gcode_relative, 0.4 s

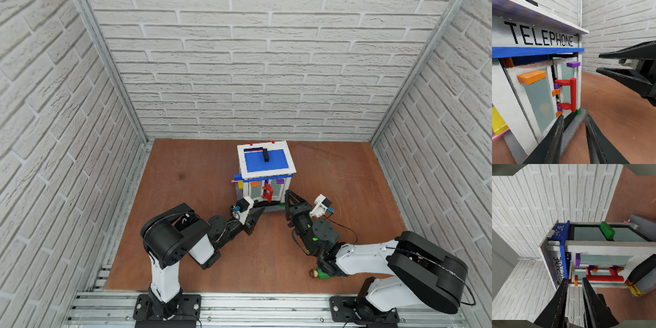R 300 -75 202, 94 35 2, 2 0 -100, 20. L 291 23 141, 67 -74 0, -74 -67 -1, 28. Camera -121 68 897, 62 0 -78, 1 -100 1

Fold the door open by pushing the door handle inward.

T1 G91 G1 X0.0 Y0.0 Z-0.3
T2 G91 G1 X0.0 Y0.0 Z0.0 A0.0 B0.0 C0.0 S28.0
